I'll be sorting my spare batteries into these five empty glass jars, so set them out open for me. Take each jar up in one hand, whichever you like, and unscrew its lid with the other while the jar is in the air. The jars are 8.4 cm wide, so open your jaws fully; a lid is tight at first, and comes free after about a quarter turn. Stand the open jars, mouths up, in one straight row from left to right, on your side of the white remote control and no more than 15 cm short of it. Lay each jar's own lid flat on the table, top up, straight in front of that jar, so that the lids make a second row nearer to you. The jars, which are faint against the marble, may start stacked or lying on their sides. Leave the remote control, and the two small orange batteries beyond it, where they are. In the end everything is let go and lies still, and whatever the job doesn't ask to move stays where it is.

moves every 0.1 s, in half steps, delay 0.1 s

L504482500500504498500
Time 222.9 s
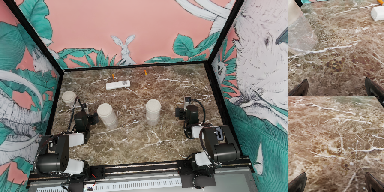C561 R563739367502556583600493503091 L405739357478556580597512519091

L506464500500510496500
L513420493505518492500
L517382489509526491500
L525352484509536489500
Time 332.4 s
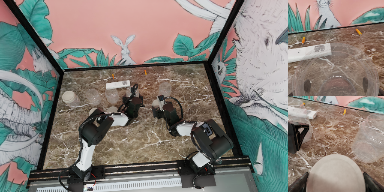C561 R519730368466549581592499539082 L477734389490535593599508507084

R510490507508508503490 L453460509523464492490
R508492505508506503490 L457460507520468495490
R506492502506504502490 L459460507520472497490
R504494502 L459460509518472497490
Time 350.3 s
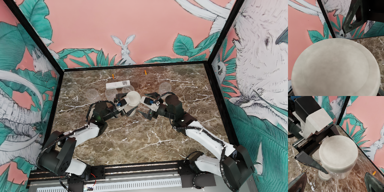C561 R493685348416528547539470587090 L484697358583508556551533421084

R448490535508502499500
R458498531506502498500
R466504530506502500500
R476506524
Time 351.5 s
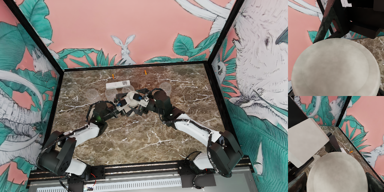C561 R482686354417528548538467586090 L484696358583507556551534421084

R498490500
R498490500
R498490498
R498492498
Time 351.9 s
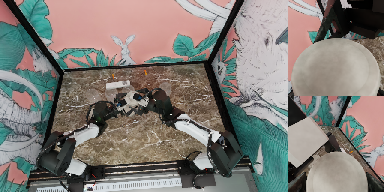C561 R482686354417527548539467586090 L484696358583507556551534421084

R498496498
R498496498
R498496498
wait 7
R500500500500500500475 L500500500
R500500500500500500475
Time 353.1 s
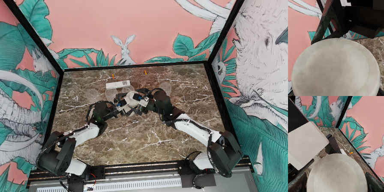C561 R482685354416527548538466586086 L484696358583507556551534421084

R498500498500498500483
R498502498500500500483
R502512500496492494483 L496512502494504504490
R504522502493486487490 L490522503487510509490
R504522500493476485490 L492522501487520513490
R502524494493466483490 L496524498487532517490
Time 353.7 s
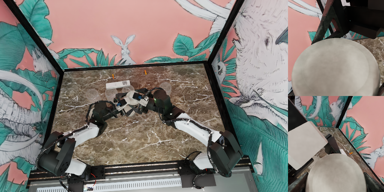C561 R482684354416527546537466587083 L484695358583507555550534420084

R505528488493458480490 L501528490485542519490
R505532482494452476490 L501532482485550521490
R507536478492448473490 L502538476483556521490
R510542475490448473490 L504544472479560521490
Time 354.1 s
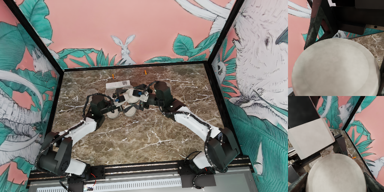C561 R481681356411531532520463591083 L483692360589513544537538415084

R512544477488450473490 L504544470477560520490
R514544475488450473490 L504544466475558518490
R514544473488452475490 L503540460473556516490
R514544469486454475490 L501540454471554514490
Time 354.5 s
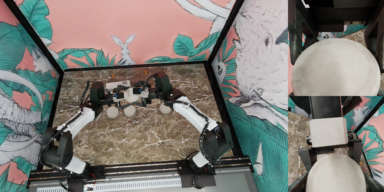C561 R481681356409539513496461592083 L483691361595522523513541410084

R514544467486458477490 L499540452467550512490
R514542465483462479490 L497538452467544510490
R514538465483468483490 L497538450466538506490
R516532465481472485490 L495536450464534504490
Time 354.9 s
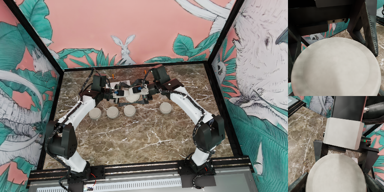C561 R481681356411546498478461589083 L483692361595531507493542409084

R516526467479476487490 L497534452462530499490
R514520469475480488490 L497530458462526497490
R514518469471482490490 L497528458462522495490
R514518471469486490490 L497524460462518495490
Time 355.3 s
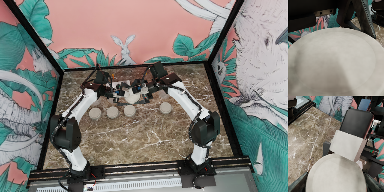C561 R481680354414550489467463587083 L482695360593537497481540410084

R514526471483490489490 L499518462464514492490
R512528471499494490490 L498514466466510492490
R512528475507496492490 L498514468465508490490
R515524479513498493490 L500512470465506490490
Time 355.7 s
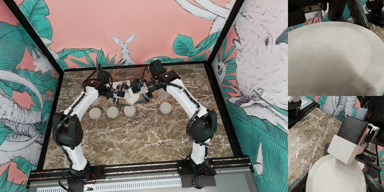C561 R481681354415551485463464586083 L482697359592538493476539411084

R509510485508498497490 L507512484476506492490
R505504488502498498490 L512512497490506493490
R505508488 L512512497490506493490
R507514486494498496490 L509516493484506495490
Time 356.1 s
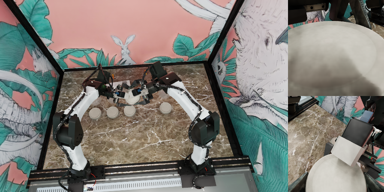C561 R481680353415552489463458583083 L483696360592538493476543413084

R507514486492498495490 L505518486478506497490
R507514484492498495490 L503522484474504496490
R507514484492498495490 L501524482472504496490
R507516482490498495490 L501524480470504498490
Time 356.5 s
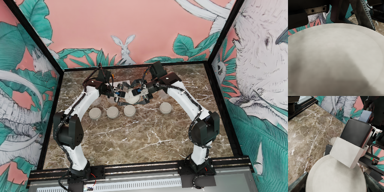C561 R481680354415552489463457582083 L484695361593537494476547415084

R507516482490498495490 L501524478470504498490
R507516482490498495490 L501524478470504498490
R507516482490498495490 L499526478468504498490
R507516482490498495490 L501526478468504498490
R507516482490498495490 L501526478468504498490
R507514482490498495490 L499524478468504498490
R507510484492498495490 L499524478470504498490
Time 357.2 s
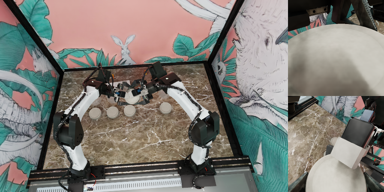C561 R481681353415552489463458583083 L484696362593537494476547415084

R507506488494498498490 L499524478470504498490
R507504488494498498490 L499524478470504498490
R507504490 L499524478468504498490
R507504490494498498490 L499524478468504498490
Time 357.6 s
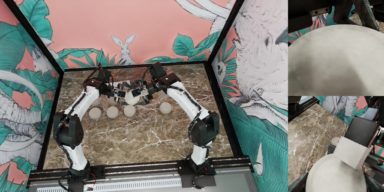C561 R481681353416552488463459583083 L484696362593537494476547415084

R507502490 L500520476470504498490
R505500490 L500512476474504496490
R505500492 L499510478474504496490
R505500492 L499510478474504496490
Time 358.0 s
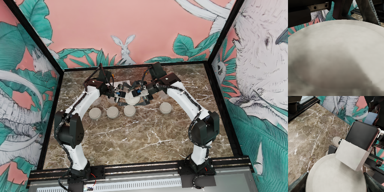C561 R482682352416553488462459583083 L484697362592538493475545414084

R505500492 L499510478474504496490
R505500492 L499510478474504496490
R505500492 L499510478474504496490
R505500492 L499510478476502496490
R502498494 L499508478478502497490
R502498496 L499508480478502497490
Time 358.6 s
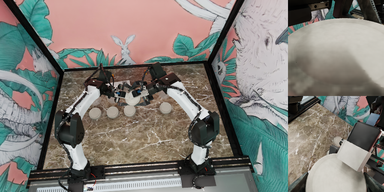C561 R482682352416553487462460583083 L484698361592538492475544414084

R502498496 L499506478478502497490
R502498496 L499508478478502497490
R516490501 L484502477472502494490
R532482506498500504490 L470496476466502492490
R563482512496506504490 L445496486466498498490
R589484518494512504490 L426496499468496502490
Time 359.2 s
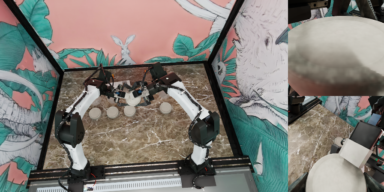C561 R484682352416553486461461583083 L482698361592538491475542413084

R606482527493530510490 L448504502467492520490
R610484532491542513490 L480514499459490537490
R618500538489562515490 L520532507464476556490
R621506552491576517490 L545544521467464570490
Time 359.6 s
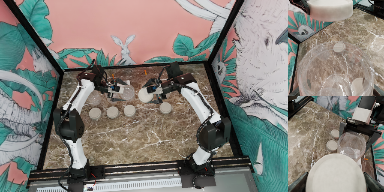C561 R501680356414550500478462590083 L475696368589546496476538410084

R622520556489586519490 L548554527471442570490
R622524566489590521490 L539548539481424569490
R615536572489592521490 L527554550488406557490
R613548572490594523490 L518548561499396548490
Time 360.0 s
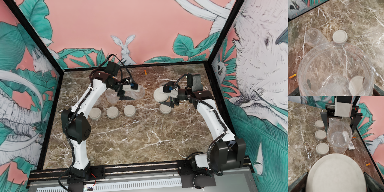C561 R521686359416545531519470594083 L487701371570571507484525405084

R596566567490596523490 L514534567510388529490
R582576560492596524490 L513516575523386516490
R574588561493600522490 L511520579530386502490
R576596563495602522490 L512522585537386492490
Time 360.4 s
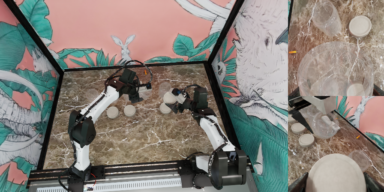C561 R534702362433545559559484579083 L495712377546582534521528406084

R578592561499606522490 L505524580542388477490
R584588562503608522490 L497526574544390467490
R580564562507602520490 L488538563547394457490
R576538563513594519490 L482538557548398449490
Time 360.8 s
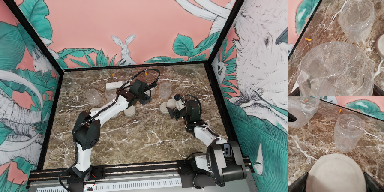C561 R542725364461552576587496548083 L500718383529571563561537430084

R562504558519574515490 L482532553552404441490
R547488547519556513490 L483520551555408434490
R536480532519538509490 L483508547555416430490
R526478524516526507490 L483500543555422428490
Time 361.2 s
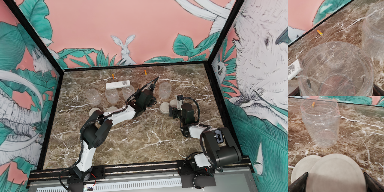C561 R548732369482551584598500521083 L502729387515553583589530465084

R521482519514518505490 L478500533546438443490
R517486515512514503490 L474506524537450456490
R513486515510512501490 L473490516528464470490
R513490513510512501490 L475476512524472476490
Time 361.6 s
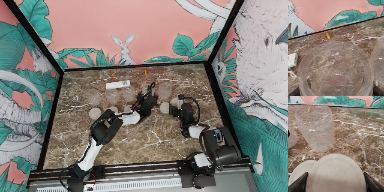C561 R549731370485548586599501516083 L503733391506536593599511489084

R513490513508510501490 L475474508519478483490
R513490513508510501490 L476482504515480489490
R513490511508510501490 L476492502509482493490
R513490511508510501490 L476500500506484496490
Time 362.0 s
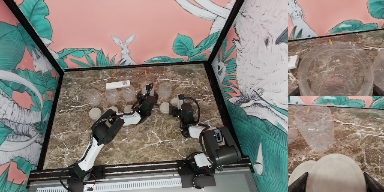C561 R549731370485548586599501516083 L503730393504529596600504494084

R513490511508510501490 L476502498504486498490
R513490513508510501490 L476504498504486498490
R513490511508510501490 L476504498504486498490
R511492511508508501490 L476504498504486498490
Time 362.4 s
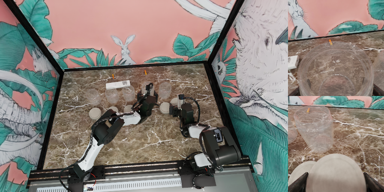C561 R549731370486548587599501515083 L503730393504529596600503495084

R511492511508508501490 L476504498504486498490
R509494509506508500490 L476504498504486500490
R511494509506508500490 L478506499504488500490
R509494509506508500490 L482506499502490502490
